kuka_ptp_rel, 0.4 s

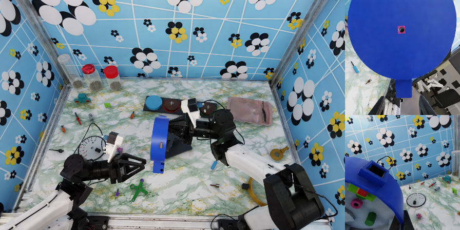R joints 27 85 44 48 -60 20, 279 -7 277, 7 100 5, 97 -6 -25, 4. L joints -28 48 11 46 54 -56, 154 69 241, 13 -99 9, -66 -2 75, 42. Camera -93 -31 884, 56 1 -83, 2 -100 1

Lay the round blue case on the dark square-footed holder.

R: PTP_REL {A1 0.22, A2 0.77, A3 1.57, A4 -3.05, A5 1.65, A6 1.30}
R: GRIP(0.0)
L: PTP_REL {A1 9.91, A2 6.23, A3 11.67, A4 -16.75, A5 -6.74, A6 12.85}
L: GRIP(43.3)
